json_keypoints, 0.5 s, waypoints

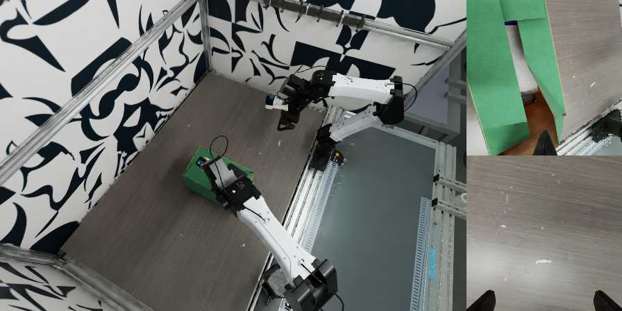R 218 -268 160, 34 6 -94, 18 -98 0, 84. L 282 92 234, 27 -55 -79, -22 -83 50, 0. Camera 127 384 944, 22 -45 -87, -90 -44 0
{"right": {"points": [177.0, -275.2, 272.2, 208.2, -216.7, 159.4, 227.1, -319.3, 159.7]}, "left": {"points": [249.5, 158.2, 329.2, 279.5, 83.9, 239.3, 284.0, 100.6, 229.2]}}

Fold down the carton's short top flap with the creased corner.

{"right": {"points": [176.8, -275.0, 272.2, 207.9, -216.8, 159.3, 226.9, -319.2, 159.7]}, "left": {"points": [177.2, 153.3, 321.2, 203.9, 91.0, 221.7, 208.3, 108.8, 213.7]}}
